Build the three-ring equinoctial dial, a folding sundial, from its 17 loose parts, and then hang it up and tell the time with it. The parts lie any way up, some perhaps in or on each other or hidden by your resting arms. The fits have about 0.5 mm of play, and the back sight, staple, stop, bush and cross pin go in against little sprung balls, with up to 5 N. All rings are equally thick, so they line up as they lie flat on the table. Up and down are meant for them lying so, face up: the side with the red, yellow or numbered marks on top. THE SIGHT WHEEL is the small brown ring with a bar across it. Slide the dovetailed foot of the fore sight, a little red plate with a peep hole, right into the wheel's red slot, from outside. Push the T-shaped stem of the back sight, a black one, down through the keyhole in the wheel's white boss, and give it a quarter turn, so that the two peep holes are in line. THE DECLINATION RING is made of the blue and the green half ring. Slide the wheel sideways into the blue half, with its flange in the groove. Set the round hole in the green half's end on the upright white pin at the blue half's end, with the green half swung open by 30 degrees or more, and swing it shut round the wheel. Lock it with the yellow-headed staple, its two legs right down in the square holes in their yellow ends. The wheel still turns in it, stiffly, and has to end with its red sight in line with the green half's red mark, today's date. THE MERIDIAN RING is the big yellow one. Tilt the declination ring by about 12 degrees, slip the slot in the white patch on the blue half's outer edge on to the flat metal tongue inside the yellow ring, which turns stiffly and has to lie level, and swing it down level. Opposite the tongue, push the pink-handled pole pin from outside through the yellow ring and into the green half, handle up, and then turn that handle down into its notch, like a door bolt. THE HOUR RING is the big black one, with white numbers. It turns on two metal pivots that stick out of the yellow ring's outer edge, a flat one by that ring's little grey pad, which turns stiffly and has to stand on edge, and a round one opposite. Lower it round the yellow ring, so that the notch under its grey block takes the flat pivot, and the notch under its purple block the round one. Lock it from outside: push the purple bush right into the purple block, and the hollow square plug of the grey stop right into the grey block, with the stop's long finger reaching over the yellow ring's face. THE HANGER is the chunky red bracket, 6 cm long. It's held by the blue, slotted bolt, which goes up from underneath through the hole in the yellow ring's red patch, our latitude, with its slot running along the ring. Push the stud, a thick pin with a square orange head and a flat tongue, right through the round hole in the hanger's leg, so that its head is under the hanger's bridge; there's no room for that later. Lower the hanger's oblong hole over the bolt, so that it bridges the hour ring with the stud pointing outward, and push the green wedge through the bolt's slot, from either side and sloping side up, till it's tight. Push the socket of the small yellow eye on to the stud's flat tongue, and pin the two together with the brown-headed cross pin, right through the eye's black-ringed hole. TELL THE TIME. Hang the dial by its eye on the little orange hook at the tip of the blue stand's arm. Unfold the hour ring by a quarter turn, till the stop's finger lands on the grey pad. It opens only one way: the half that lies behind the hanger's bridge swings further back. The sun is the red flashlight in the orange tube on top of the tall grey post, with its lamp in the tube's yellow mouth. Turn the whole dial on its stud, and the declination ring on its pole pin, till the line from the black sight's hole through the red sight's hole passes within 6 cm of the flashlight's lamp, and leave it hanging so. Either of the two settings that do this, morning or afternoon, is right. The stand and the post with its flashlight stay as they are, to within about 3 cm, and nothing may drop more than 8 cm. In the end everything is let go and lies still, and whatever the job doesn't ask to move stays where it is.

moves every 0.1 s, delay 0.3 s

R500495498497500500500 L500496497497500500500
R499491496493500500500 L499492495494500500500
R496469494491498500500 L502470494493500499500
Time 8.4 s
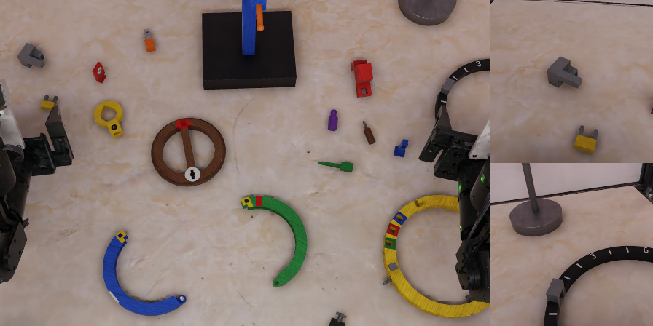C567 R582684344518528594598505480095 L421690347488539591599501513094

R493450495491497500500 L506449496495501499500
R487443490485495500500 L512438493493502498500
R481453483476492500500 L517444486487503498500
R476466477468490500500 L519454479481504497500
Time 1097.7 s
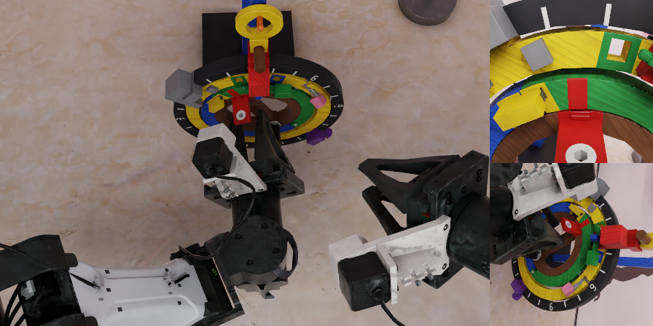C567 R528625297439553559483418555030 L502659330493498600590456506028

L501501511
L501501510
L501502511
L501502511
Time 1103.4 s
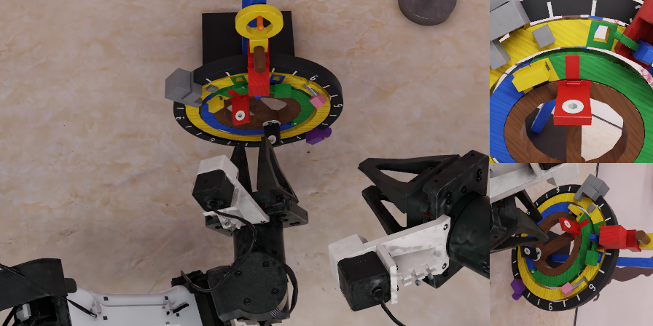C567 R528625297439553559483418555030 L503659321494498600589455504028

hold
hold
hold
hold
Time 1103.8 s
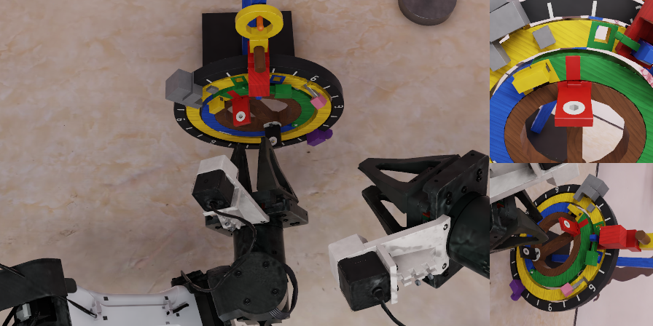C567 R528625297439553559483418555030 L503659321494498600589455504028

hold
hold
hold
hold
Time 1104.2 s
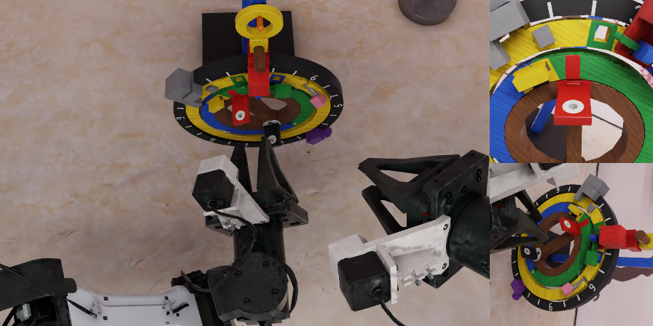C567 R528625297439553559483418555030 L503659321494498600589455504028

hold
hold
hold
hold
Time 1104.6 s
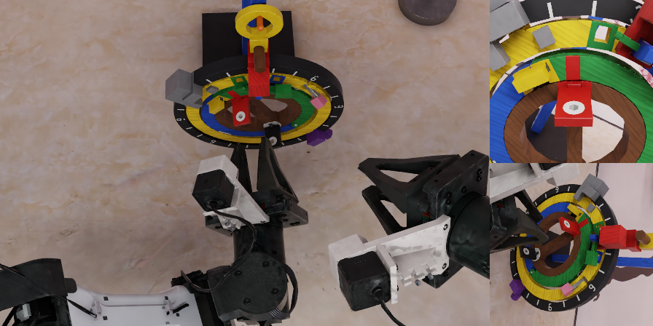C567 R528625297439553559483418555030 L503659321494498600589455504028

hold
hold
hold
hold
hold
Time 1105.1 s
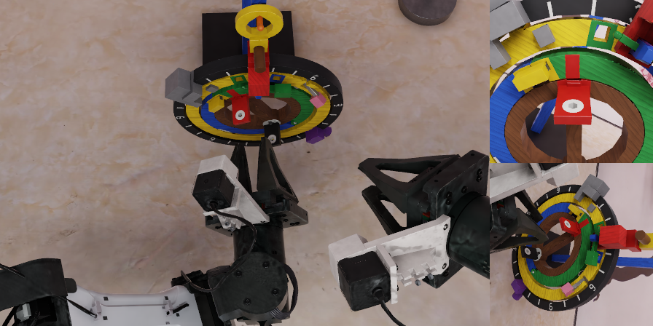C567 R528625297439553559483418555030 L503659321494498600589455504028

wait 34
L500500508501500499500
L499500516502500499500
L500502522
L501504527503500500500
L505505521
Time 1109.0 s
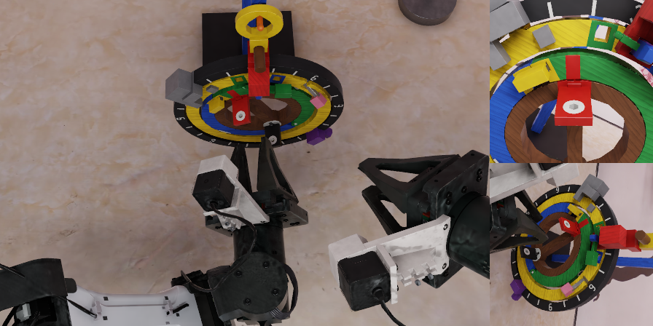C567 R528625297439553559483418555030 L503659321494498600589455504028

L507503518502502501500
L506501516
L505500514
L505502514
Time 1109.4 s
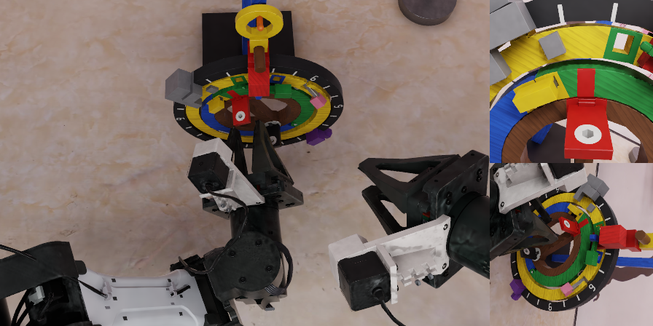C567 R528625297439553559483418555030 L502659327492497600589454505028

L506503514
L506503513
L505504513
L505505513
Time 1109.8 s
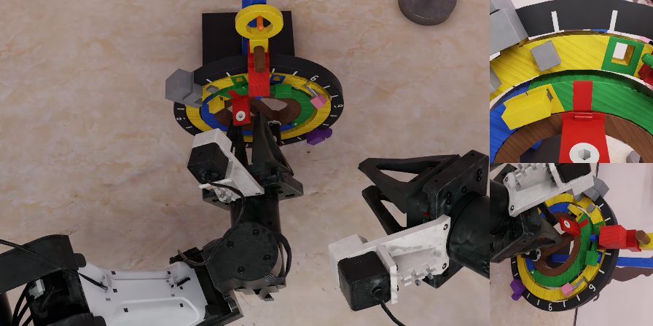C567 R528625297439553559483418555030 L502658329493496600588453504028

L505506512
L504506513500500502500
L504506514
L505506512500501502472
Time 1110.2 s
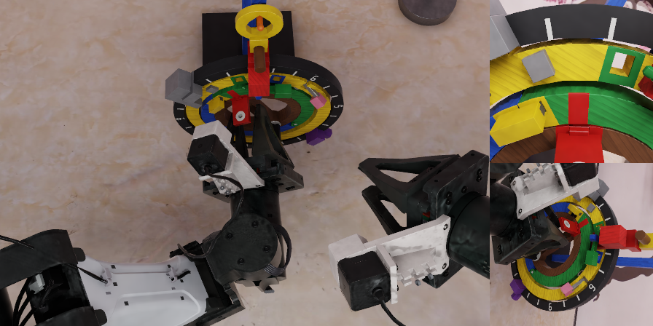C567 R528625297439553559483418555030 L502658332493495600588452504028

L504505510500501502472
L504506507500501502489
L505506507500501502489
L505505507500501502489
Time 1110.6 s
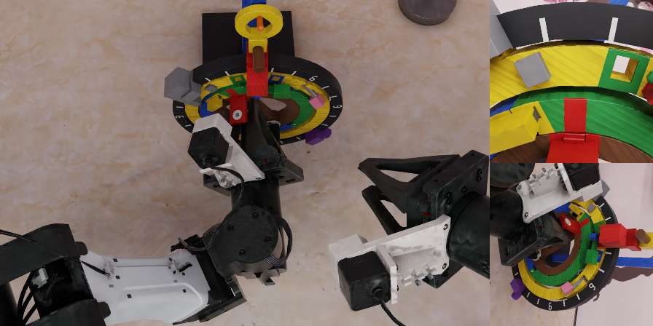C567 R528625297439553559483418555030 L502658333493495600588452504012

L504505507
L503506505
L502506503
L502506501499500503490
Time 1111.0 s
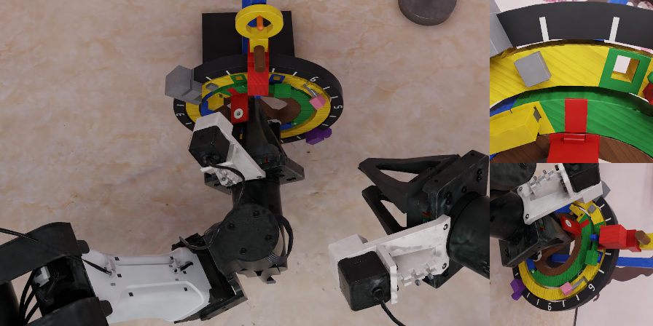C567 R528625297439553559483418555030 L502658334493495600588452504011

L501505501499500504490
L500505500499500504490
L500505500498500503490
L500505500498500503490
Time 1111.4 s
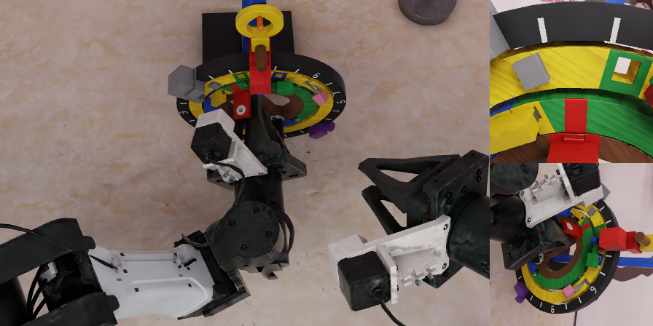C567 R528625297439553559483418555030 L503658335494494600587451503011

L500505500498500503490
L500505500
L500505500
L500504500
L500504500
L499504500
L499504500
L499504499
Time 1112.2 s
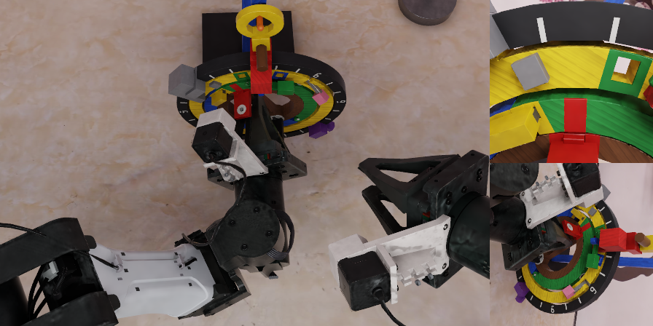C567 R528625297439553559483418555030 L503658335494494600588452503011

L499504500
L499504499
L500506500497503502490
L501508500495505502490
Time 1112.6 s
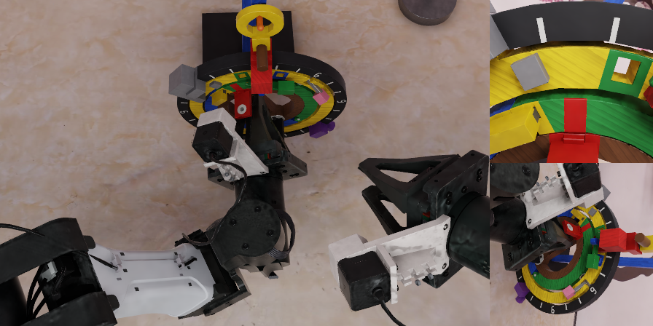C567 R528625297439553559483418555030 L503658335494494600588452503011

L501508501494508502490
L501508501493509502490
L501508501493509501490
L502508501492509501490
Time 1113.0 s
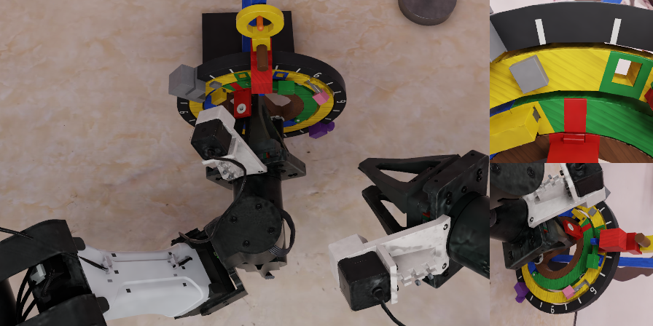C567 R528625297439553559483418555030 L503658335496496600588452502011

L503508500492510501490
L503509500492510501490
L503509500493510501490
L503508500493511500490
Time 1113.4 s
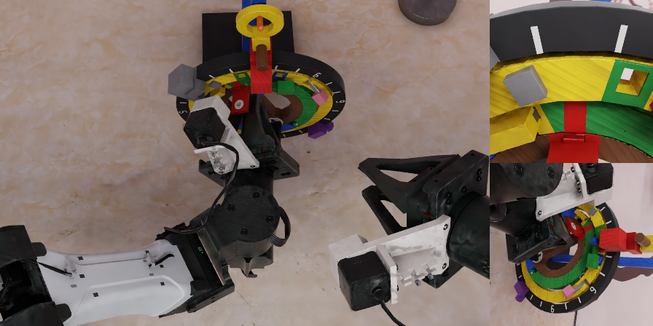C567 R528625297439553559483418555030 L503657336503502600588453498011

L503508500492511500490
L503508499492511501490
L504509499492511500490
L504509499492511500490
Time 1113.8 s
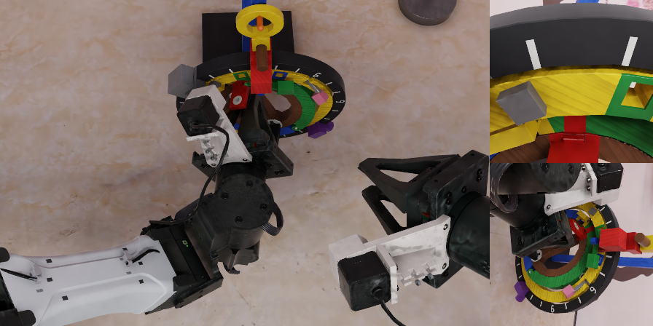C567 R528625297439552559483418555030 L503657336510507599588453495011

L504508499492511500490
L504508499492511500490
L503507499493510500490
L503506499493509500490
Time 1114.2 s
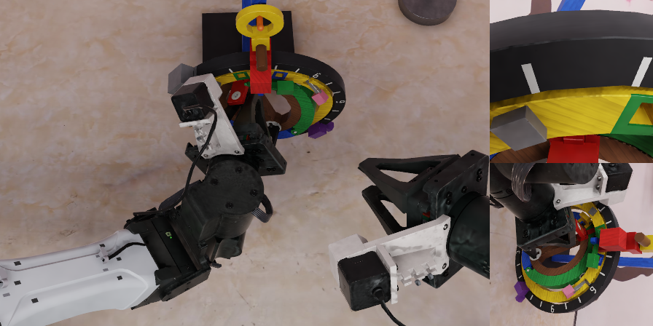C567 R528625297439552559483418555030 L503657337520515597587452490011

L503506499495506500490
L503506498496504500490
L503506499498503500490
L502506499
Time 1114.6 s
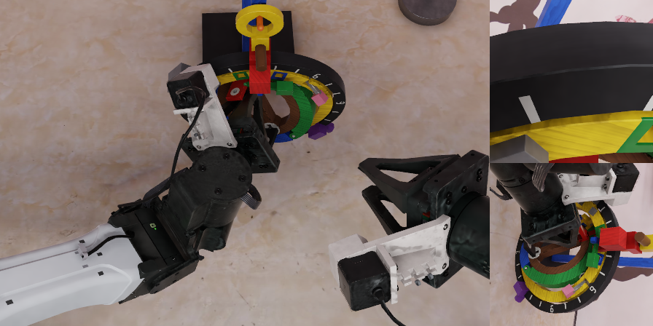C567 R528625297439552559483418555030 L503657337527520594586452485011

L502506499
L502506499
L501506499
L501506499
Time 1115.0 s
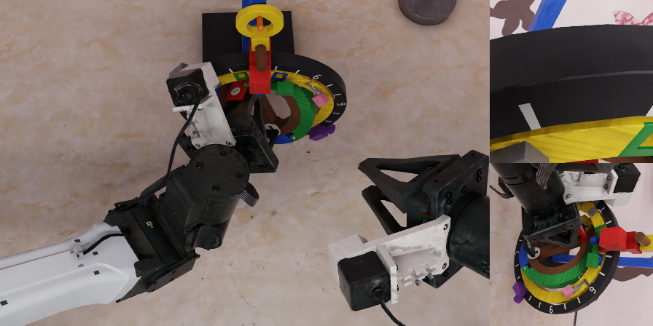C567 R528625297439552559483418555030 L503657337529521593586451484011

L501506499
L501506499
L501506499
L501506499
L501506499
L501506498497502501490
L501507498497503501490
L500507498496504501490
L499507498496504502490
L499507497496504502490
L498507497496504502490
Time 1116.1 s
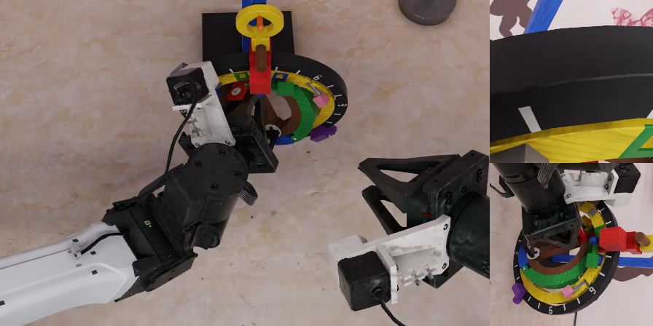C567 R528625297439552559483418555030 L503657337531522593585450483011

L498507497496504501490
L498507497496504501490
L497506497496503501490
L496506498496502501490
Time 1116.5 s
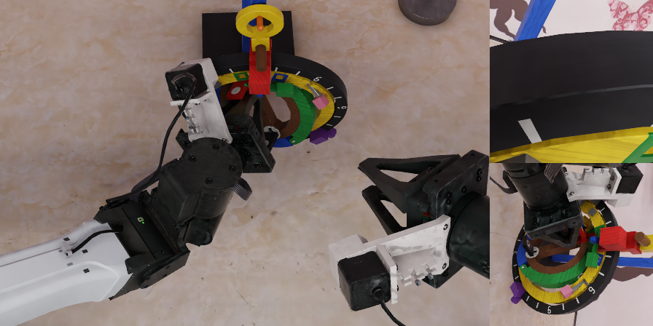C567 R528625297439552559483418555030 L503658337534524591585450481011

L497505498497501501490
L497505499
L498505499
L498505499
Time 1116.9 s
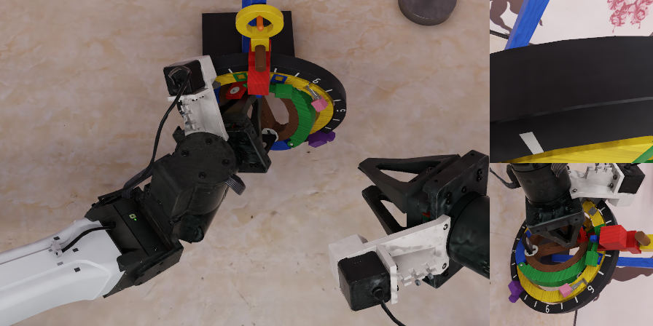C567 R528625297439552559483418555030 L503658337537526589584450480011

L497505499
L497505499
L497505499
L497505499
L497505499
L498505499
L498505499
L498505499
L498505499
L498504499499500501518
L498503499499500501518
L498502500499499501514
L501485504504498496500
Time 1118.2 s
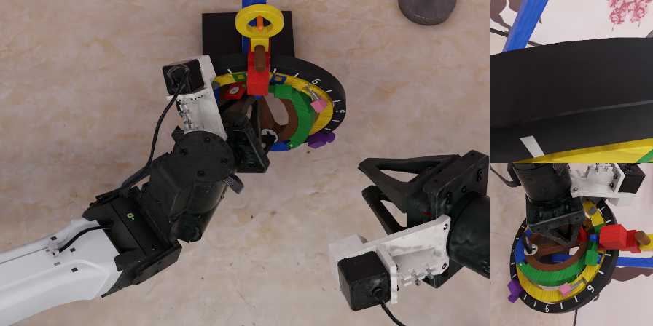C567 R528625297439552559483418555030 L503658336538527588584450479012

L500484500504498496500
L500484496504499496500
L498483493504499496500
L498483491504499495500
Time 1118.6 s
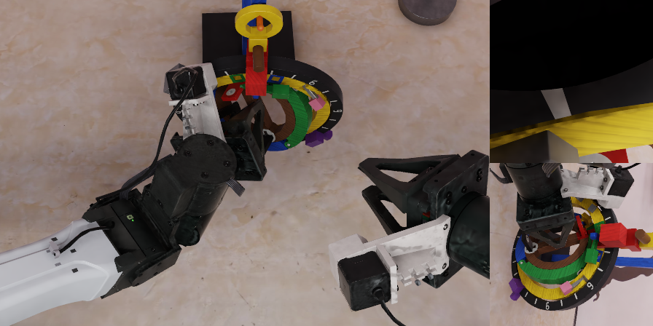C567 R528625297439552559483418555030 L502662335538533587586453480028

L496482489504498495500
L496481487504498495500
L494479485504497495500
L493478484505496495500
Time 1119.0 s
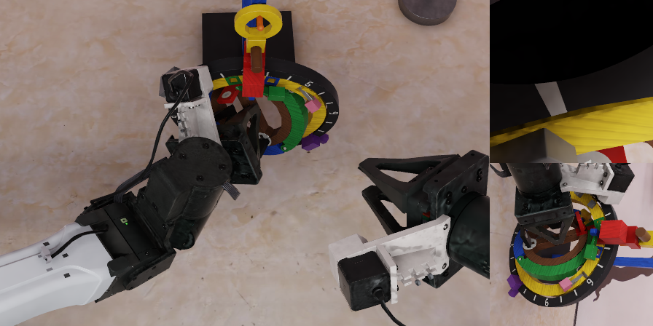C567 R528625297439552559483418555030 L501662334538534586586454480028

L493472488507496492500
L498453494511495487500
L502445500513495483500
L505441502515495482500
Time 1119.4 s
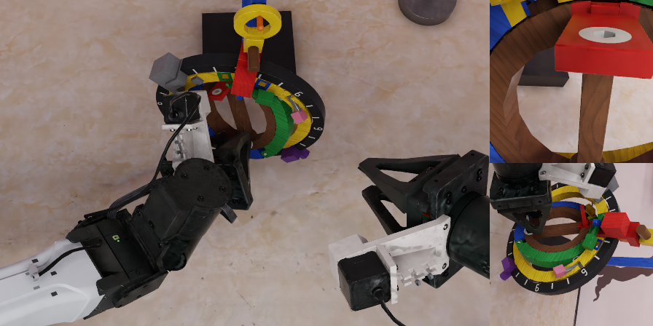C567 R528625297439552559483418555030 L498669327535543583590461482028

L505441503515496481500
L505441502515496481500
L505440501515496481500
L507439501515496480500
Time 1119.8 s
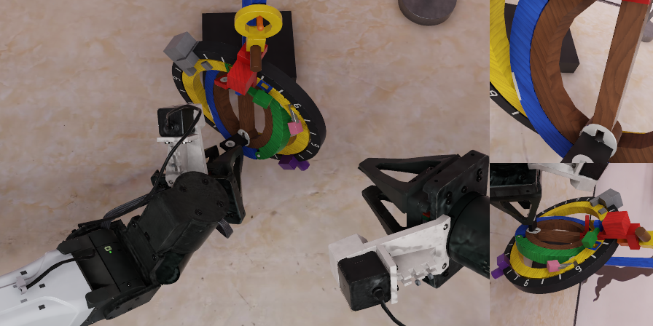C567 R528625297439552559483418555030 L496670323534546582591464483028

L508441504515496480500
L508442507515496480500
L508443508515495481500
L509443508515496481500
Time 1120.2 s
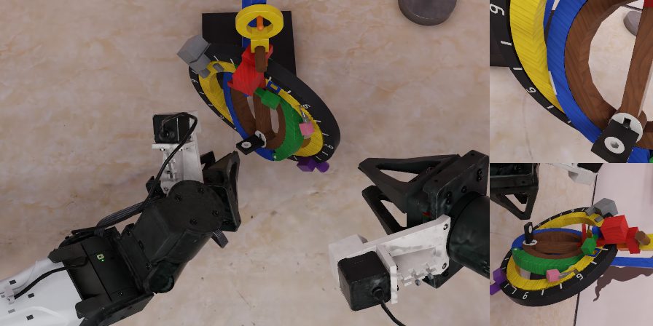C567 R528625297439552559483418555030 L494669321534546582592464482028

L509442508515496480500
L509442509515496480500
L510445509514496480500
L511452509512497482500
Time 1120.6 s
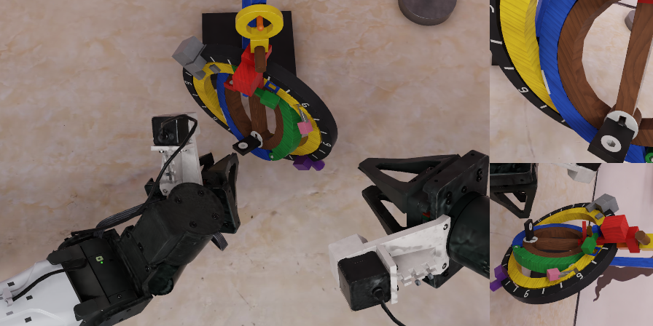C567 R528625297439552559483418555030 L494669320534546582592464482028

L512461508510499485500
L510468507508500487500
L508476505507500490500
L506482504505500492500
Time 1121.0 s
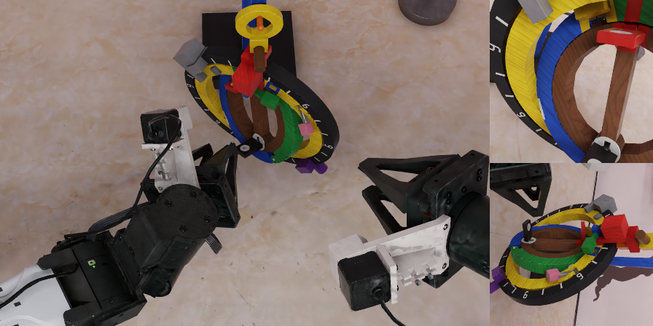C567 R528625297439552559483418555030 L494662321534539586590459483028

L505487503504500494500
L504492501502501496500
L502497500
L501500500
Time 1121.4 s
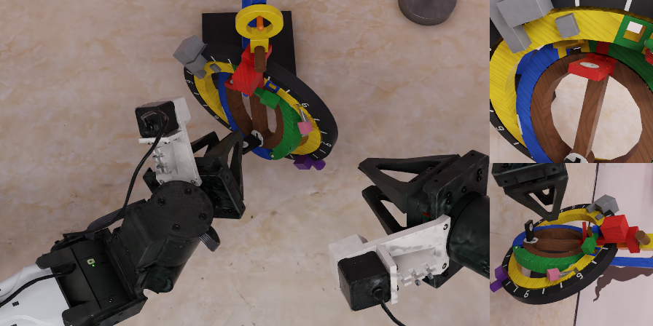C567 R528625297439552559483418555030 L496657322536532588587454482028

hold
L501502499
L501502499
L501502499
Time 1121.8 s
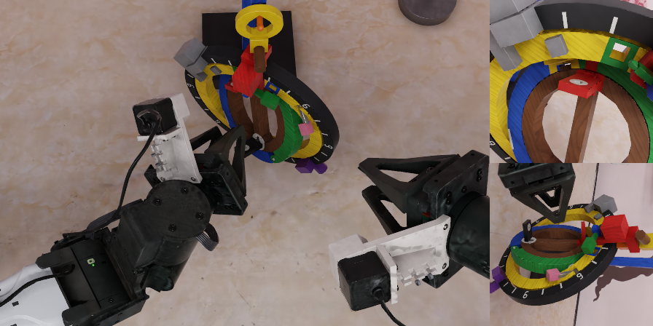C567 R528625297439552559483418555030 L496654323537529588585451481028

L501502499
hold
hold
hold
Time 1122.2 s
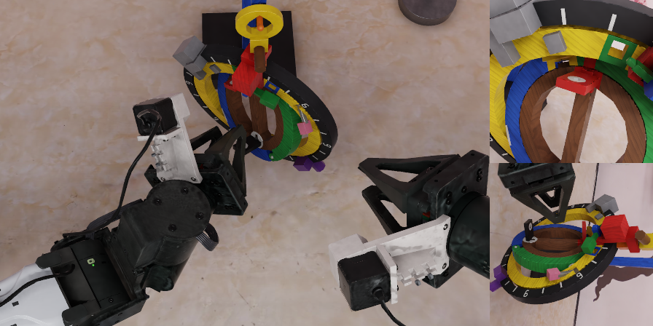C567 R528625297439552559483418555030 L497654323537529588585451480028

hold
hold
hold
hold
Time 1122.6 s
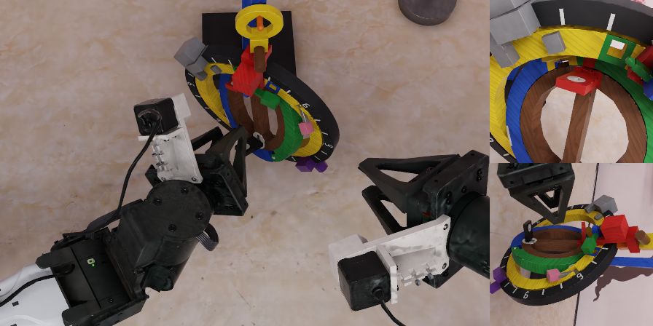C567 R528625297439552559483418555030 L497655323538529588584450480028

hold
hold
hold
hold
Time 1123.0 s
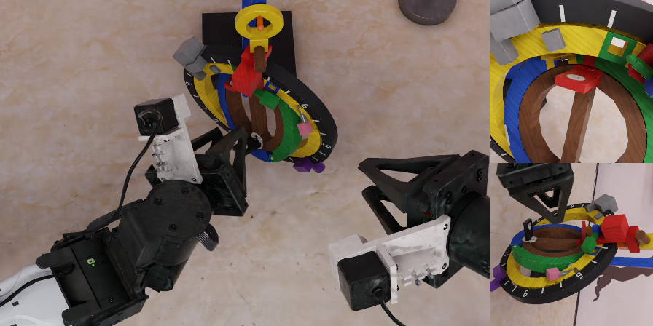C567 R528625297439552559483418555030 L497655323538529588585451480028

hold
hold
hold
hold
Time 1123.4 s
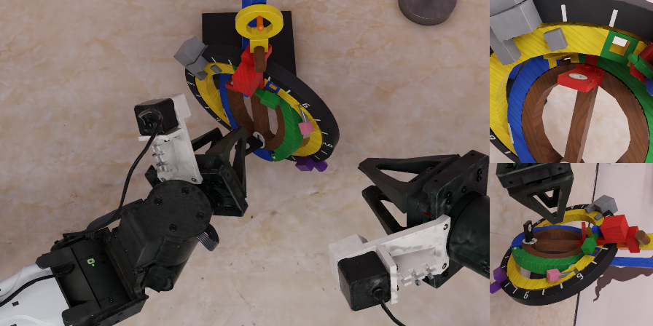C567 R528625297439552559483418555030 L497655323538529588585451480028

hold
hold
hold
hold
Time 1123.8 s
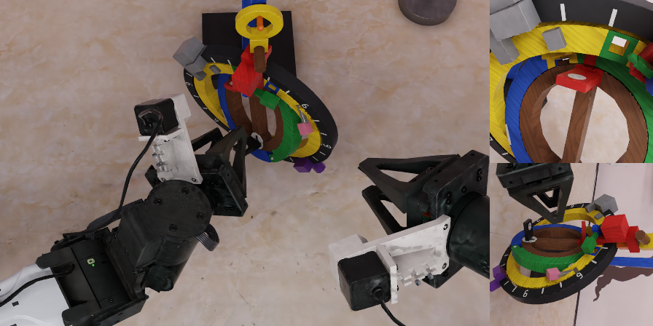C567 R528625297439552559483418555030 L497655323538529588585451480028

hold
hold
hold
hold
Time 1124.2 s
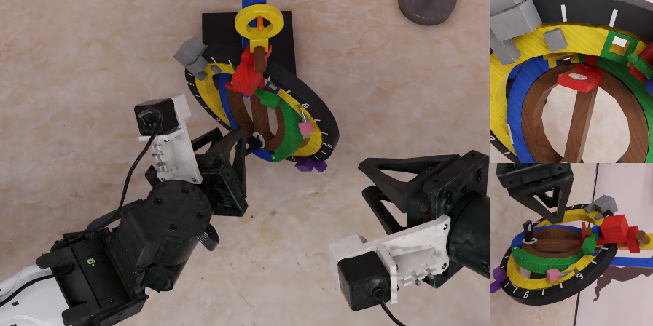C567 R528625297439552559483418555030 L497655323538529588585451480028

hold
hold
hold
hold
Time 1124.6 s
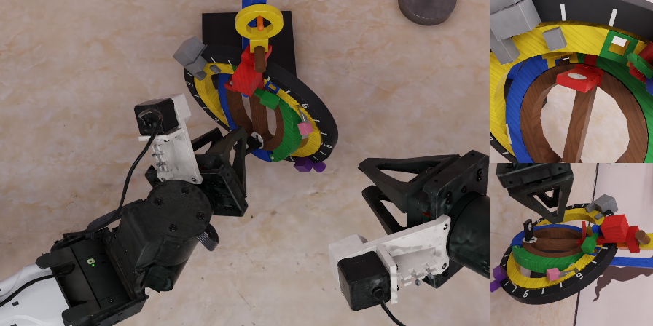C567 R528625297439552559483418555030 L497655323538529588585451480028

hold
hold
hold
hold
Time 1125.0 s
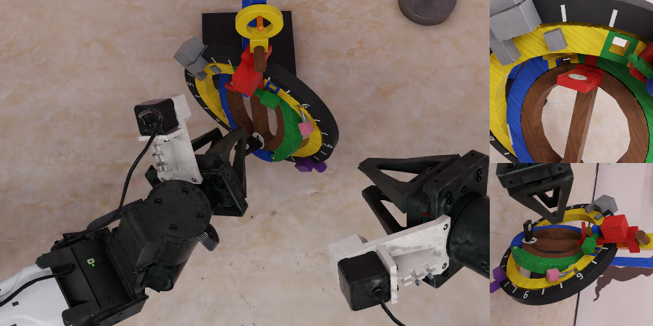C567 R528625297439552559483418555030 L497655323538529588585451480028

hold
hold
hold
hold
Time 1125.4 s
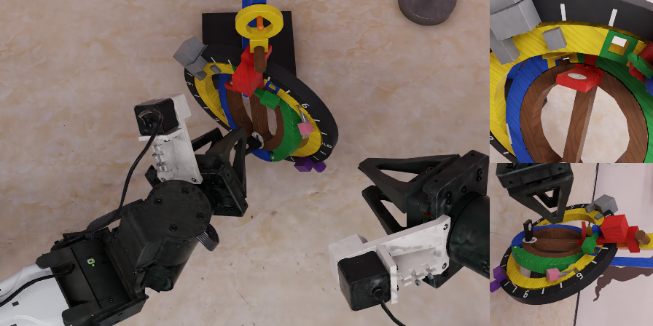C567 R528625297439552559483418555030 L497655323538529588585451480028

hold
hold
hold
hold
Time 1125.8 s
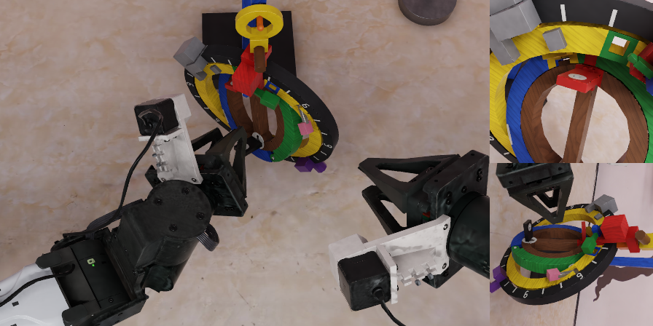C567 R528625297439552559483418555030 L497655323538529588585451480028

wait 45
R498502502497503504500 L496497494502501504500
R497504504495505508500 L491494488505502509500
R496510506492509513500 L485488477508504513500
R495515507490511516500 L479487469510505517500
R495510506492509514500 L481498475507504517500
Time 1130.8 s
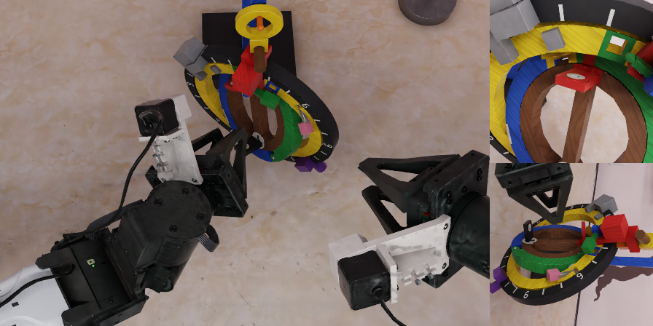C567 R528625297439552560485419556030 L497654322538529588585451479028

R495506507493509516500 L480502475507504520500
R495505508493510518500 L480504473507504523500
R496506506493509516500 L482507475506504521500
R495507506492509517500 L479502474508504520500
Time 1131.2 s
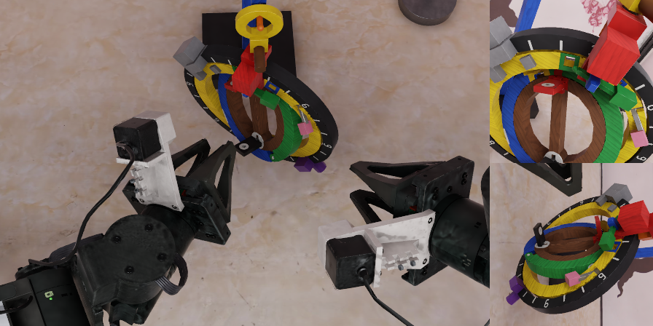C567 R527631299440553560496423564030 L494645314542521588585458469028

R494506507492510519500 L478503473509504522500
R495506506493508516500 L482507476507503521500
R495507507492509518500 L482503475508504520500
R495506508491510520500 L482502474508504521500
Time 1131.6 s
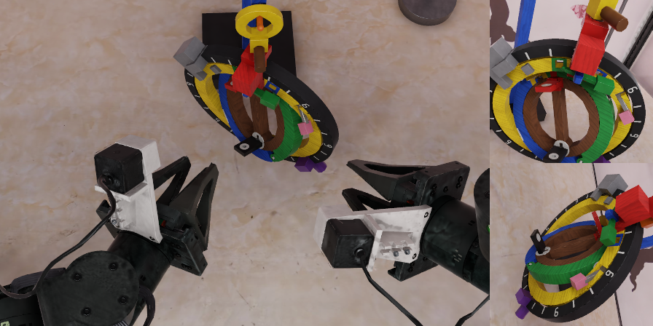C567 R526635301438549562514430569030 L489639305545518587587472460028

R496504506493508517500 L486504480506503518500
R495504506492508518500 L488504486506501515500
R494504507492509521500 L491503491505500513500
R494510508490510523500 L493502493504500510500
